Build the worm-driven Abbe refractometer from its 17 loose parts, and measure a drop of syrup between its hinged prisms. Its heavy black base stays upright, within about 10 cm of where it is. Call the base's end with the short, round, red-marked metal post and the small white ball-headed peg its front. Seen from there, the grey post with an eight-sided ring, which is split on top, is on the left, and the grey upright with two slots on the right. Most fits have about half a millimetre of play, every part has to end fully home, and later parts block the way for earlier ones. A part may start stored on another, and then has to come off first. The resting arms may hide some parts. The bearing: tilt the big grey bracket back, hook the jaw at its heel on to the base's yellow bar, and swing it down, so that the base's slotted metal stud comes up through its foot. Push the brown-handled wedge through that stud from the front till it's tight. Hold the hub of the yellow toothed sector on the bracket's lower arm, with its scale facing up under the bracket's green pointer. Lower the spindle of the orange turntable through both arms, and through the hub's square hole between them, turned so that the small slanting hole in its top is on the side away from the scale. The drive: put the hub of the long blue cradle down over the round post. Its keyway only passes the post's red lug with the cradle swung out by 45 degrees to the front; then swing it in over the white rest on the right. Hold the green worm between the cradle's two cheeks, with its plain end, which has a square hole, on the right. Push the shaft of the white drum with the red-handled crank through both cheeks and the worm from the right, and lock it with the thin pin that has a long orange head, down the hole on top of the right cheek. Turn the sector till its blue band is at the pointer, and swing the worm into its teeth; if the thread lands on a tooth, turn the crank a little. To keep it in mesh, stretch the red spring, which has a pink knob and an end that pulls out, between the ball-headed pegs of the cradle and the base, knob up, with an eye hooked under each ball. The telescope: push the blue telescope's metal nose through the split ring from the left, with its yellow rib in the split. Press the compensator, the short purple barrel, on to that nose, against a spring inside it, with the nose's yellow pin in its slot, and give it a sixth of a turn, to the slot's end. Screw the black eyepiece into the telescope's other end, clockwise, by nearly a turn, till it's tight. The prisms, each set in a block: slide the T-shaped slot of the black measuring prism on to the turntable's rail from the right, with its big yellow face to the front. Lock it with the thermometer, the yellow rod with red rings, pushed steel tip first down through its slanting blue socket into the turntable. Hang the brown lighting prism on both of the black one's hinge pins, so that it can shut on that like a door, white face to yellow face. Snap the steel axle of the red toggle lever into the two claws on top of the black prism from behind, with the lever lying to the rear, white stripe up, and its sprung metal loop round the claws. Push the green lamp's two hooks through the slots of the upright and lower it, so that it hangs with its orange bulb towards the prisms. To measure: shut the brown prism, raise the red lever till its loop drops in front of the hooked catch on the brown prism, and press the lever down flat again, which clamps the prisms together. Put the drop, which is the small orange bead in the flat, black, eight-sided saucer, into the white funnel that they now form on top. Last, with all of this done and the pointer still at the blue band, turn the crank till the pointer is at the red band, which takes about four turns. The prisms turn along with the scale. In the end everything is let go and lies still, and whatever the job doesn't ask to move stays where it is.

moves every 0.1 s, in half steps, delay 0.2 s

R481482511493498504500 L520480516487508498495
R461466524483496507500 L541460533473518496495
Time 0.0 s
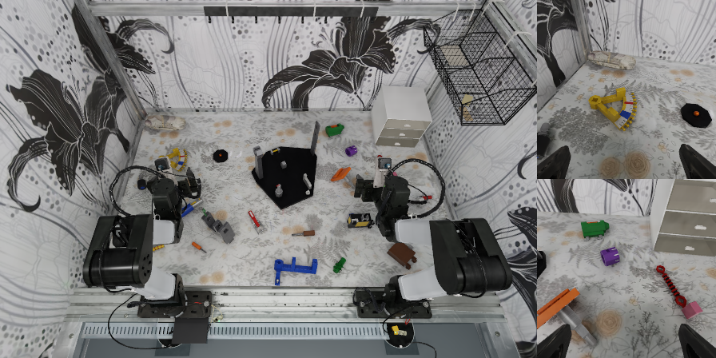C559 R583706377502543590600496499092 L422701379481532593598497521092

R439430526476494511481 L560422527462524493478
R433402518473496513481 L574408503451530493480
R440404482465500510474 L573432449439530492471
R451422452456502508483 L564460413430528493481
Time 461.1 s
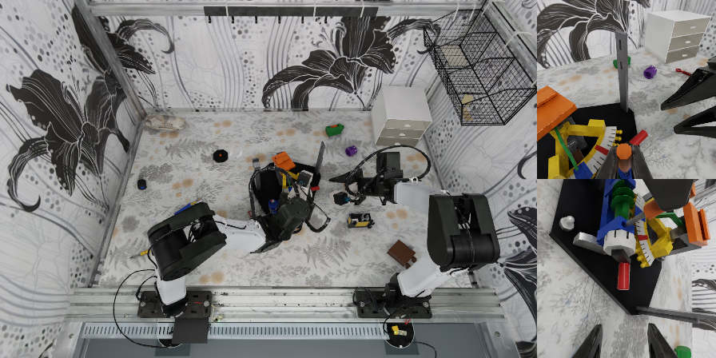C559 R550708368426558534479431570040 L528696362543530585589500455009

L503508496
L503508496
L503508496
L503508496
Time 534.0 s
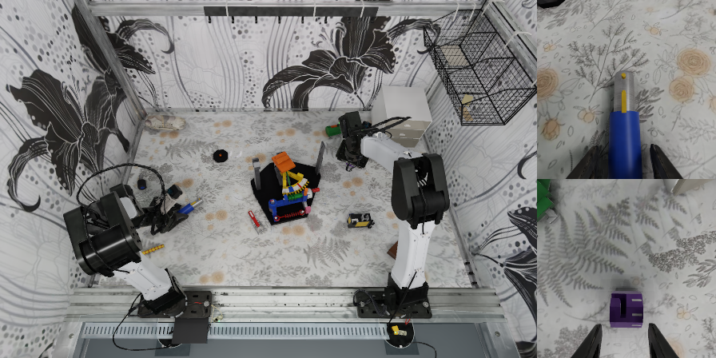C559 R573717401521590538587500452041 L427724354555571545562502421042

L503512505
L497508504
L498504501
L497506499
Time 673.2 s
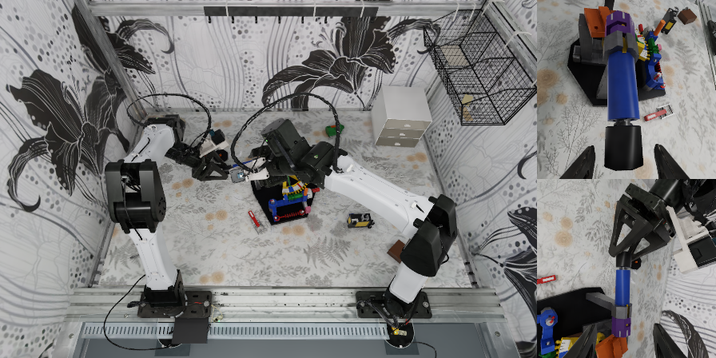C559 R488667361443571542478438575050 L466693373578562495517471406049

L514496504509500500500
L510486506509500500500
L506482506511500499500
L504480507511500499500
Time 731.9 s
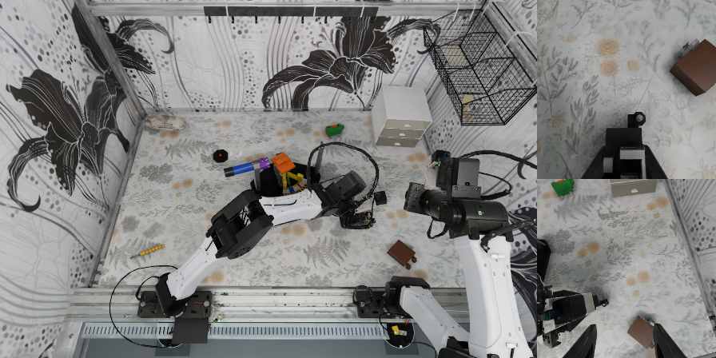C559 R594667338513581557597501476050 L574714344570571503505499400026

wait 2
L487480514
L476456527
L476454527
L475438541503498496490
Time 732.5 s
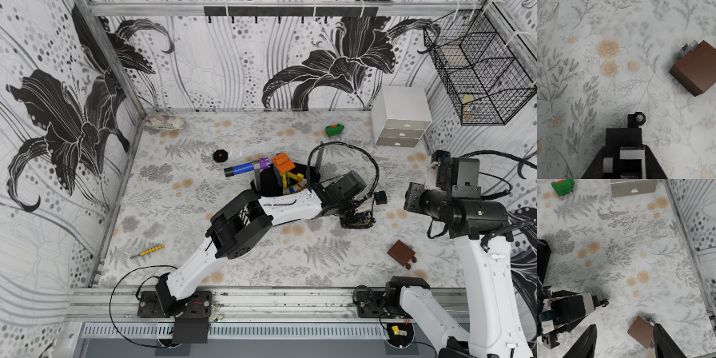C559 R594667338513581557597501476050 L573713344570571502505498400026

L474434544504500495490
L472432545504500495490
L479452532
R493484495 L480452534504502495490
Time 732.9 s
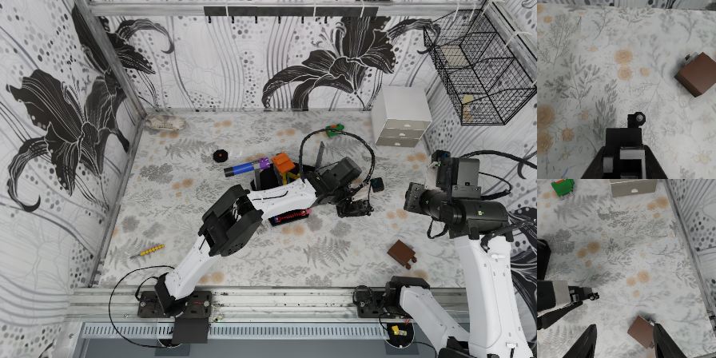C559 R594667338513581557597501476050 L570702351572569505507500400026

R485470490501500502500 L478450539504502495490
R478456485502500504500 L476442547503502494490
R484460488 L481452540504500495490
R473476508503500510500 L479448541506500494490
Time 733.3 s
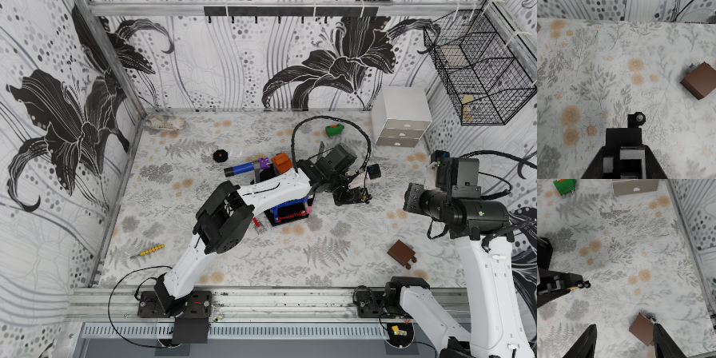C559 R591665337511581558598502478050 L567694357574567507508502400026

R457490526504498516500 L476448540504500495490
R439488542508496523500 L473440547505500493490
R451486540508498519500 L476454540504500495490
R448488547511500521500 L470456541504498495490
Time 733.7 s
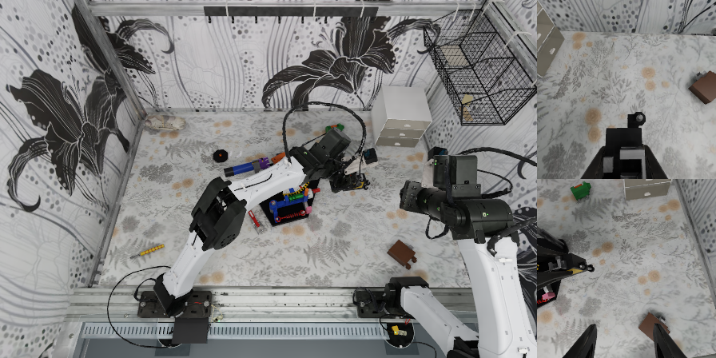C559 R586663338505581558598507481050 L564685364577563511510504401026

R439490551513498525500 L470456541504498498490
R427494558513496527500 L466446546504496495490
R445496546510498522500 L473456538504498495490
R442506543505498522500 L466466541504496498490
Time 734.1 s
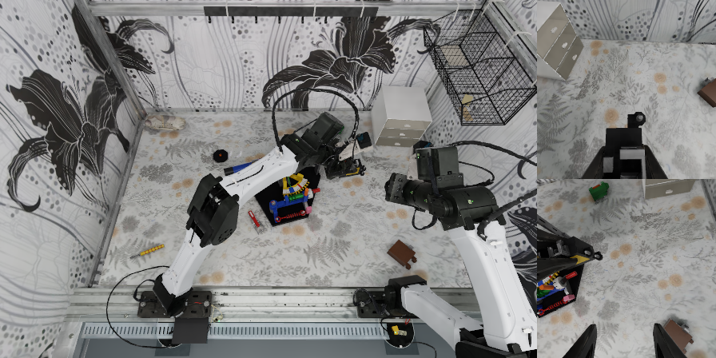C559 R577664345496580560597517484050 L560676371578561515514506401026

R433510541506496524500 L461470542502496499490
R418514547505494527500 L457458551504494498490
R439510538504496520500 L467470541
R437508534503496523500 L461478542501496502490
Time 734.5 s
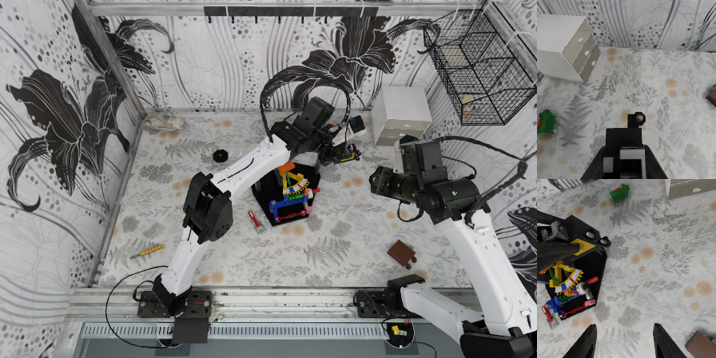C559 R568667350486579560596527487050 L555668378579558520518509402026

R429510532504496525500 L454488541497494504490
R413518533503492526500 L447488549497492504490
R433512527503496521500 L459506543496494505490
R434512525501496522500 L454518545493492508490
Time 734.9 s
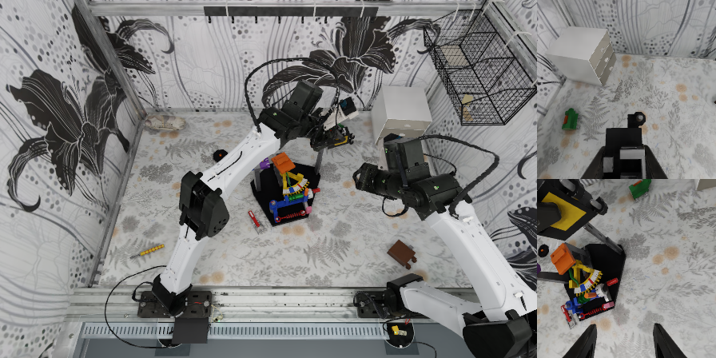C559 R558670353477577559593536490050 L548659385579555525523511403026

R427510521502496524500 L450526546490490510490
R414520522500494525500 L441532555488488511490
R434516517499496519500 L452546546488490511490
R438514516499496519500 L449564548483486514490
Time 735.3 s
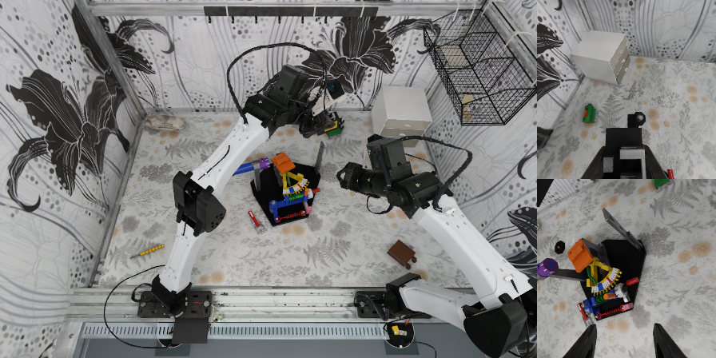C559 R548673355468576557590544493050 L539651391578554531529513405026

R437510514500496521500 L445578546479484516490
R426518511500494521500 L439578551477480517490
R423526510497494520500 L441598555476474518490
R422528511497494520500 L447618554472472520490
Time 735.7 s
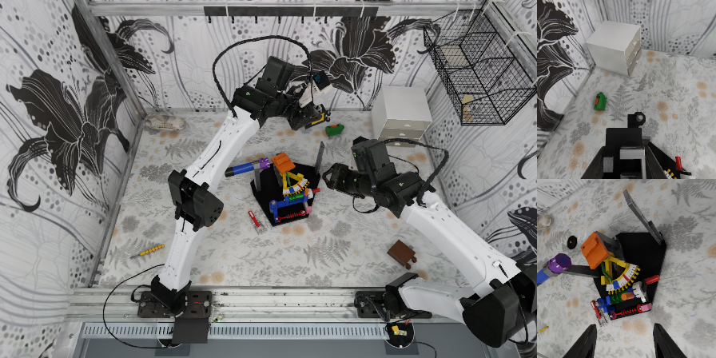C559 R539677356460574554586551494050 L531653396574558534536509407026

R438518511498496517500 L466620539474476519490
R443518513500496516500 L493622520477482517490
R449516514500498513500 L508622511481486515490
R455516513501498511500 L514602508486488512490
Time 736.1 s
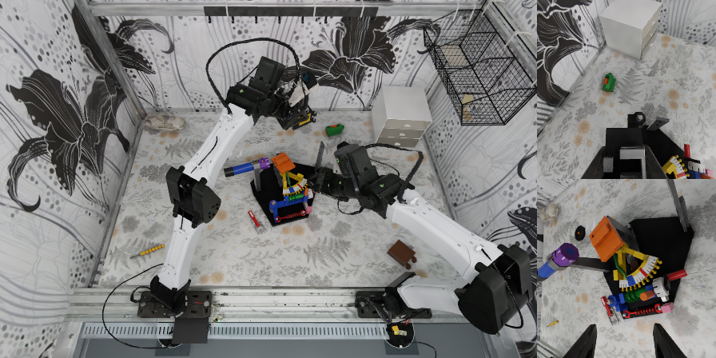C559 R531682357454573551583556495050 L524662401566566536545504411026

R462518514500498509500 L519570501496492505490
R470516516501500506500 L521550500503494501490
R473514517 L515546499503494501490
R477510512 L510520506504494500490
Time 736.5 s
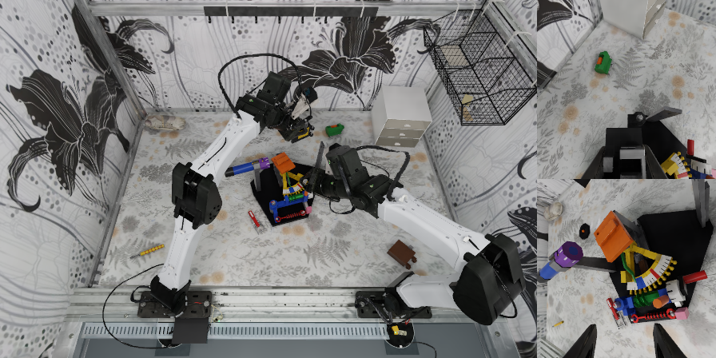C559 R526685358452572550581558495050 L526677399561572533548499412026

R481508511 L509510509505494497490
R482506510 L507508505505496497490
R481510508 L506518499
R481512508 L505522497
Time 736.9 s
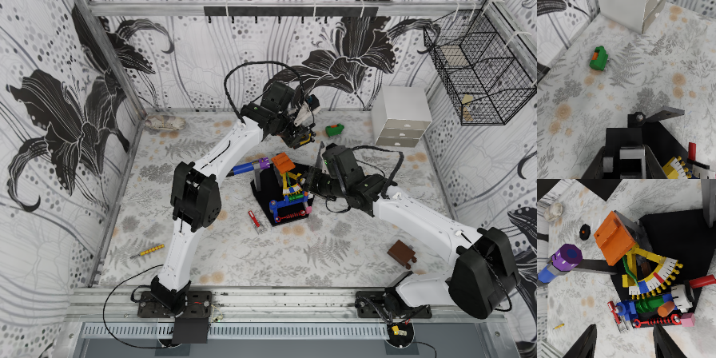C559 R524686360451571550580559495050 L527679399561571534549500413026

R485510506 L505522497
R487506505 L505522497
R489504504 L504520498
R489504501 L503514501
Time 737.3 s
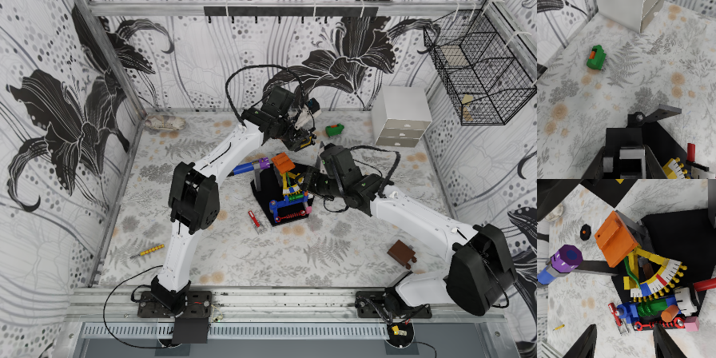C559 R523687360451571550580559495050 L528682397561571534549500413026

R489504501 L502510504
R489506501 L501508506
R489506501 L500510504
R489504501 L499512503
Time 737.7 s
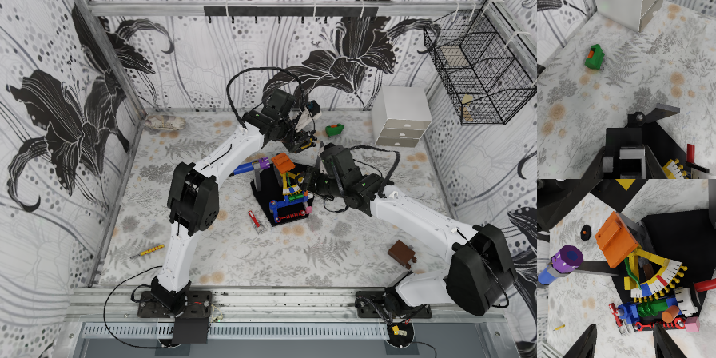C559 R523687360451571550580560495050 L528682397562571534549500413026

R489504501 L499512503
R489506501 L499512503
R489506501 L499512503
R489504501 L499512503
R489506501 L499512503
R489506501 L499512503
R489506501 L499512503
R489506501 L499512503
R489506501 L499512503
R492504502 L500508500
R496502502 L498504501
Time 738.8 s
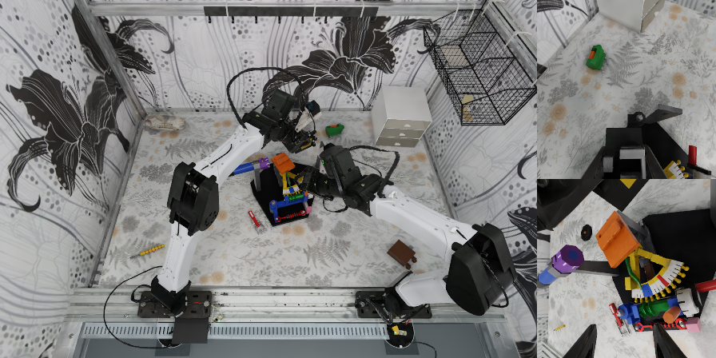C559 R522687360450571550580560495050 L528683397561571535549501413026

hold
hold
hold
hold
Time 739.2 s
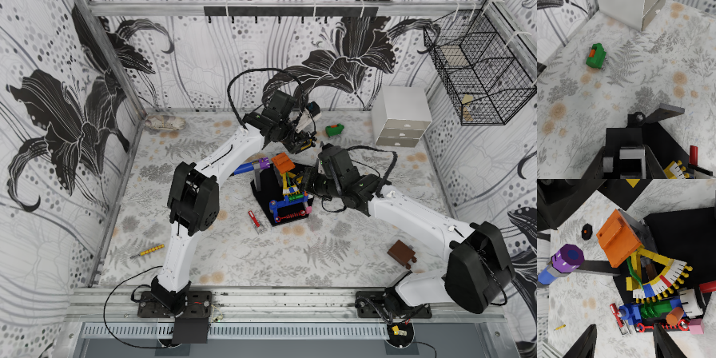C559 R522688361450571550580560495050 L528683397561571535550501413026

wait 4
L496506502
L493512504500498500490
L490516503
L492518502
L496510502
L497506504
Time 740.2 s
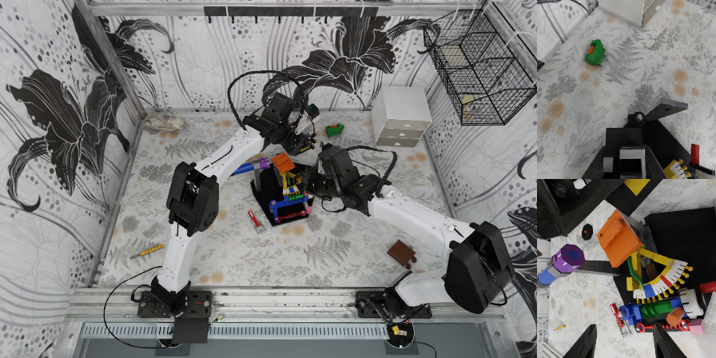C559 R522688361450571550580560495050 L527686396560572535550500413026

L496506505504498498490
L496506505
L495508503
L496510505
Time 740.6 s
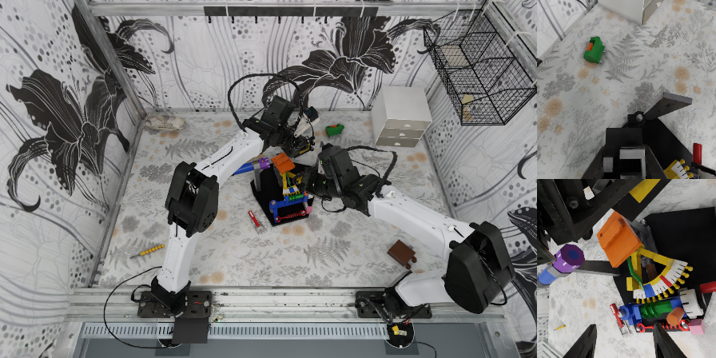C559 R522688361450571550580560495050 L527688396560572535550501413026

L496508505
L497502506
L497498506
L498498505
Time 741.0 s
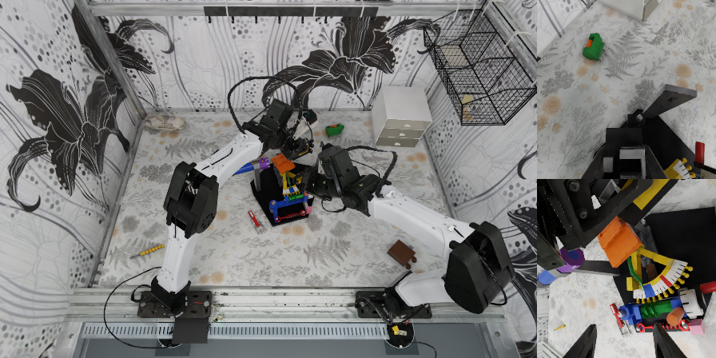C559 R522688361450571550580560495050 L527690396560571536550501413026

L497498506
L496500505
L497500504
L496500505
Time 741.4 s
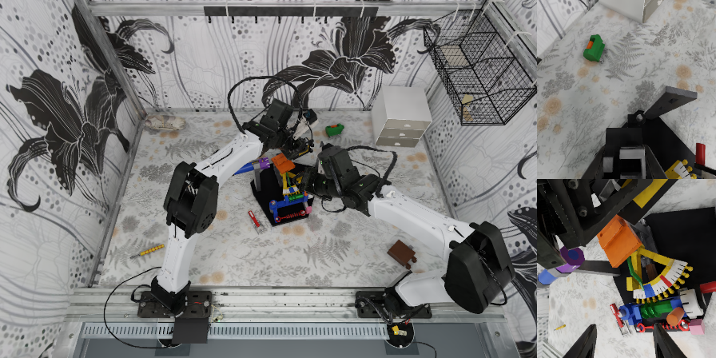C559 R522688361450571550580560495050 L527689396561571536550501413026

L496500505
L497500504
L496500505
L496500505
L496500505
L496500505
L497500504
L490500503
L485498501502496499490
L485498501
L490498503
L495496507
L497500506
L496502505
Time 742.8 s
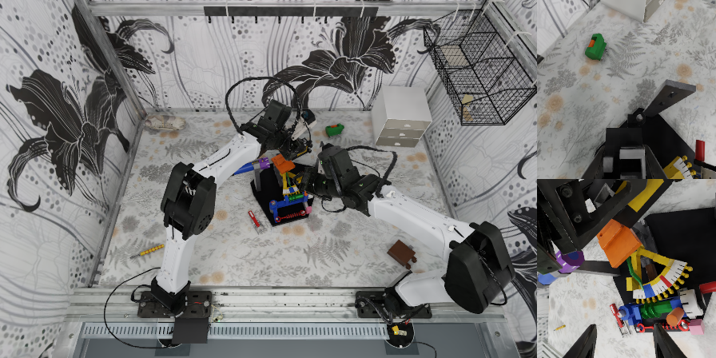C559 R522688361450571550580560495050 L525689395561570537551502414026

L496502505
L496502505
L496502505
L496502505
L496502505
L497502504
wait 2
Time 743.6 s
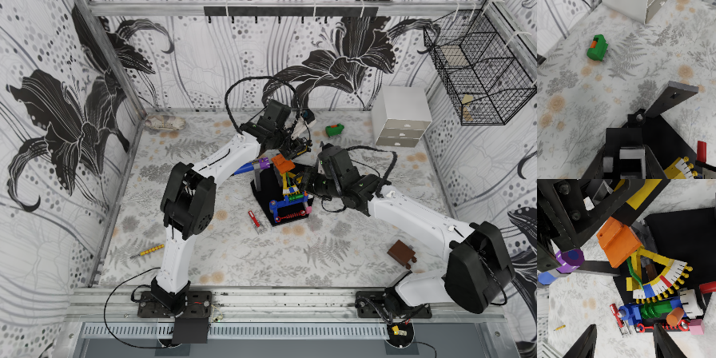C559 R522688361450571550580560495050 L525689396560570538552502414026

hold
L498502496
L494502494500502500490
L494502494
L494500494
L497496495
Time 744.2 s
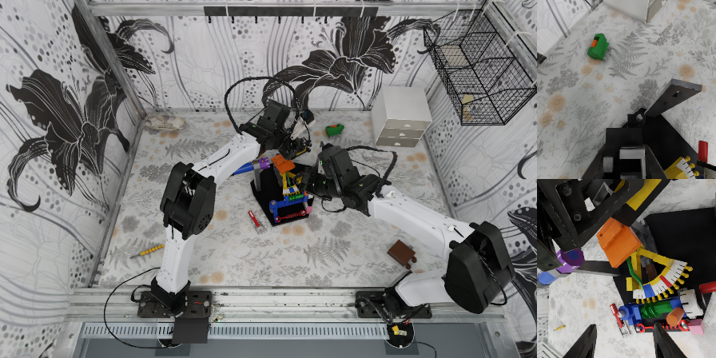C559 R522688361450571550580560495050 L524690396560570538552502414026

L497496495
L497496495
L497496495
L498496496
L498498496
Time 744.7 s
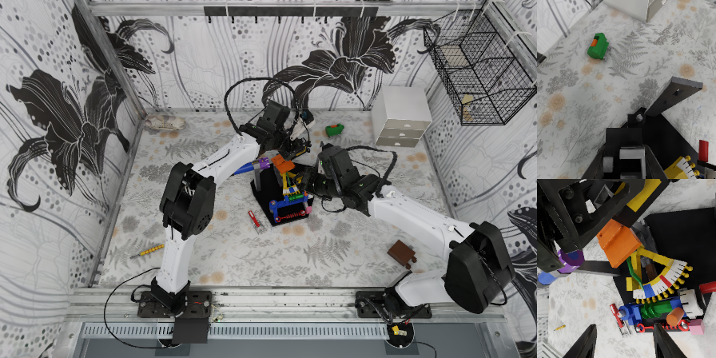C559 R522688361450571550580560495050 L524689396560570538552502414026

L498502496
L500504496
L502504495
L502504495
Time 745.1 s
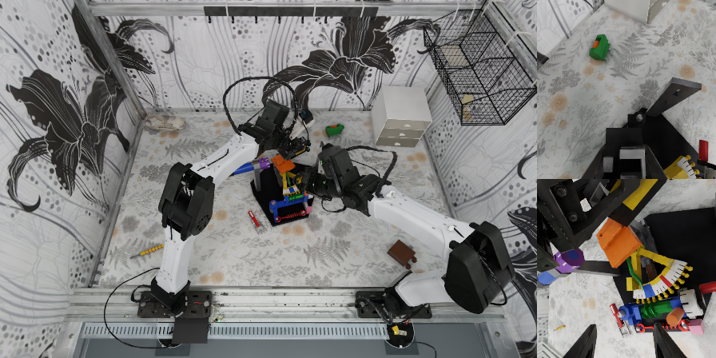C559 R522688361450571550580560495050 L524689396560570538552502415026

L502504495
L502504495
L502504495
L502502495
L503502496
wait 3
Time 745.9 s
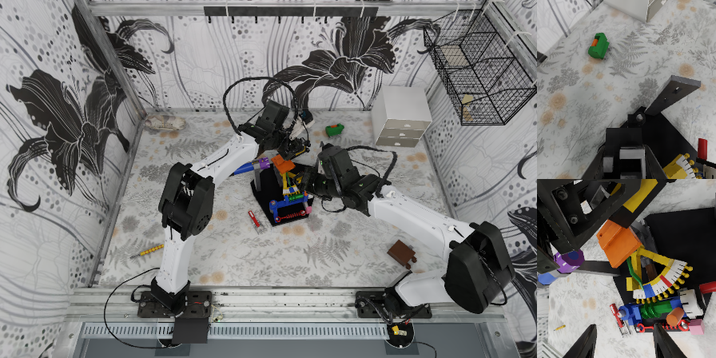C559 R522688361450571550580560495050 L524689395560570537551502414026

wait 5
L499500498
L498500496
L495500496
L495500496
L494500497
L494500497
L495500498
hold
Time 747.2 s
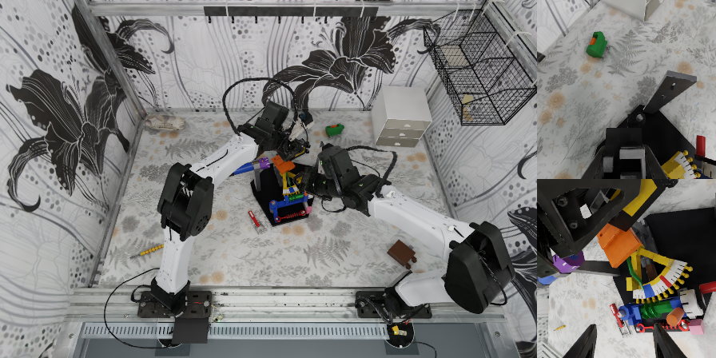C559 R522688361450571550580560495050 L523689394560570537551502414026

hold
hold
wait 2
L494500497
L488500495
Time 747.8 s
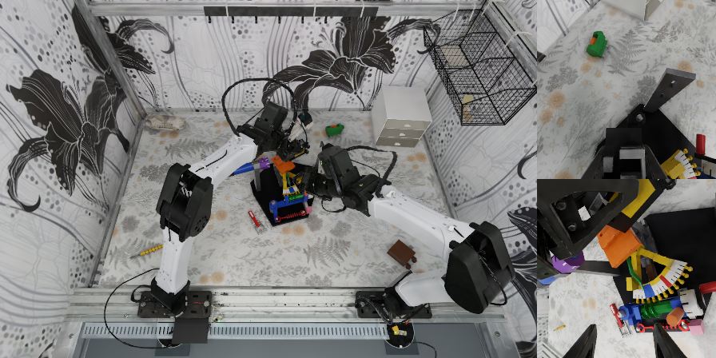C559 R522688361450571550580560495050 L523689394560570537551502414026

L485500492
L485500492
L486500492
L487500493
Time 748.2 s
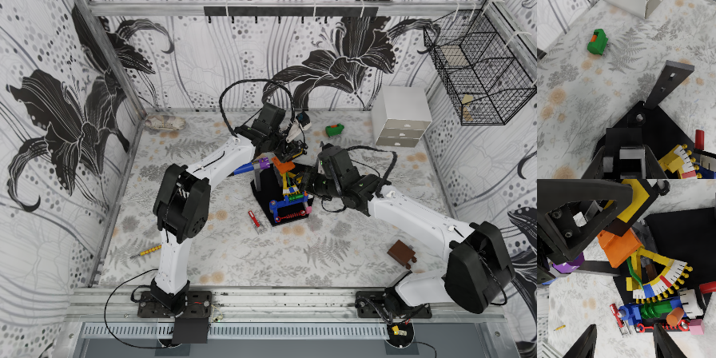C559 R522688361450571550580560495050 L521689393560571538552502414026

L487500493
L487500493498502501490
L491500496
L496500497
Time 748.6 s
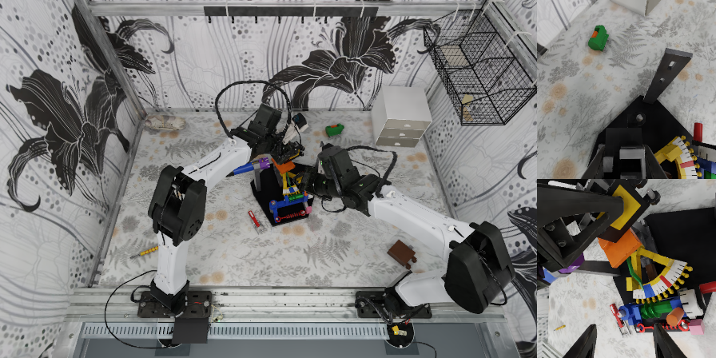C559 R522688361450571550580560495050 L518689392560571538552501414026

hold
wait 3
L492500498
L487500493
L485500492
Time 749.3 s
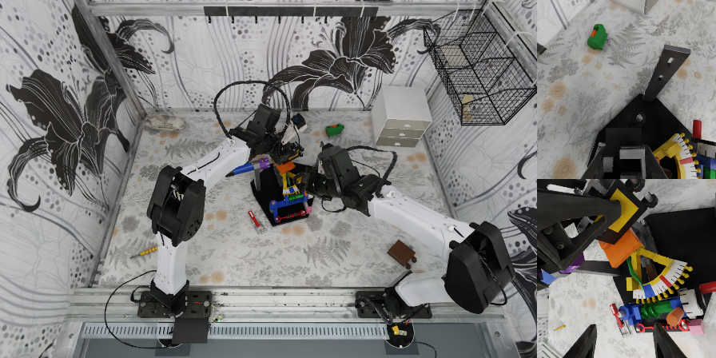C559 R522688361450571550580560495050 L518689391560571537551501414026

L484500491
L486500492
L487500493
L487500493
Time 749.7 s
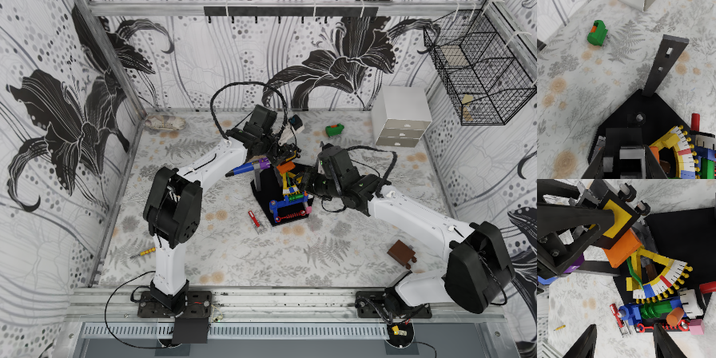C559 R522688361450571550580560495050 L515689390560571536551501414026

L487500493
L486500492
L486500492
L487500493
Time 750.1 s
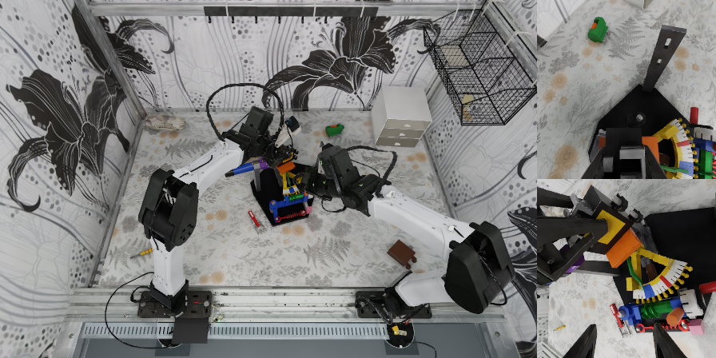C559 R522688361450571550580560495050 L513689388560571536551501414026

L487500493
L493500495
L495500496
L496500497
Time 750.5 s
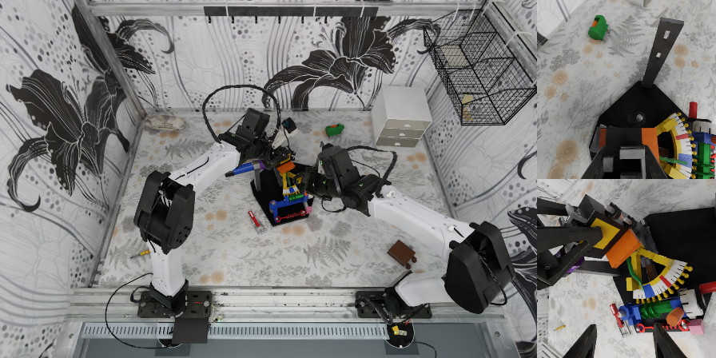C559 R522688361450571550580560495050 L511689387560571537551501414026

L495500498
L496500497
L495500496
L496500497
L496500497
L496500497
L496500497
L495500498
L496500497
L496500497
L496500497
L496500497
L501500497
L505500497
L504500498
L504500498
L504500498500500500514
L504500498500500500511
L504500498500500500510
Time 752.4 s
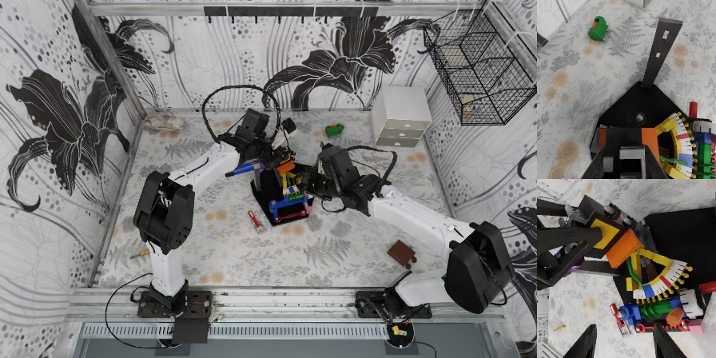C559 R522688361450571550580560495050 L511689387560571537551501414026

L504506500
L503514501
L503516501
L503516501
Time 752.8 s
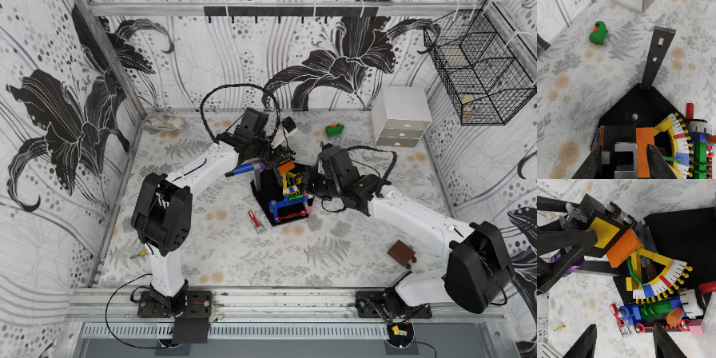C559 R522688361450571550580560495050 L511687387561569538551502414036

L503516501
L491504496
L477492492
L469480485
L462466480
L472468486
L483482489
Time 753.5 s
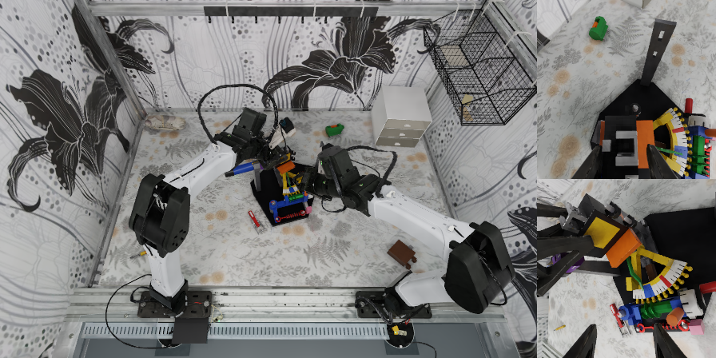C559 R522688361450571550580560495050 L508685385560570537551501414036

L493500492
L495508496
L496506497
L497506499
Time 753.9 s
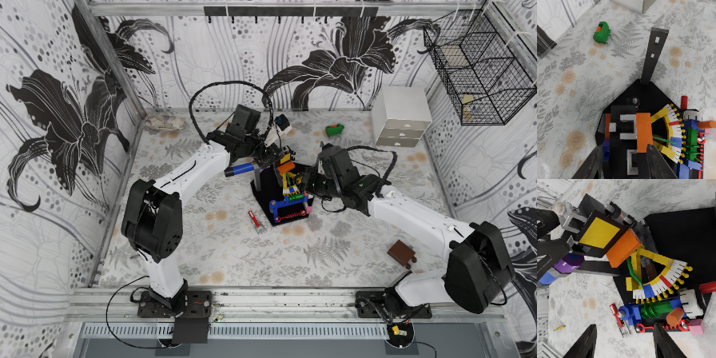C559 R522688361450571550580560495050 L506682384561570538551502414036

L497506499
L497504499
L497504499
L497504499
L497504499
L497504499
L497504499
L496504500
L498504501
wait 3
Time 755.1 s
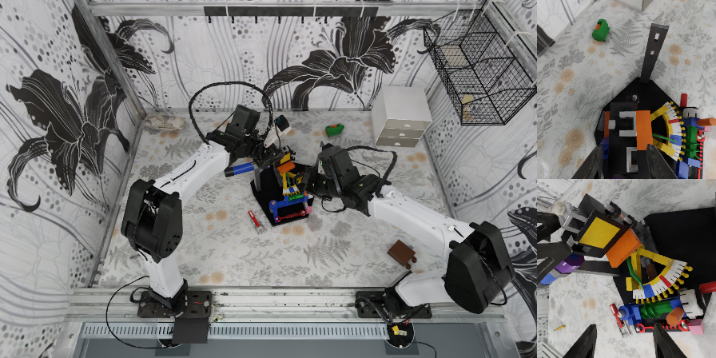C559 R522688361450571550580560495050 L506683384561570537551502414036

L481482490
L463460482
L441446471500498504500
L431438465501498506500
L432446462500500509500
L425470463497498515500
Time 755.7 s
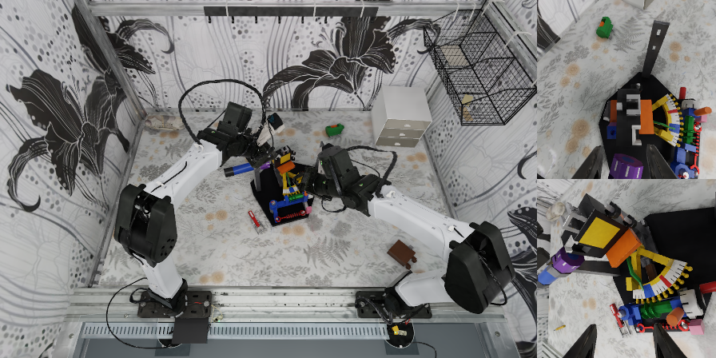C559 R522688361450571550580560495050 L498676382559571538552503415036

L419490464494498522500
L416498466495496523500
L411506466495496528500
L408514466496494530500
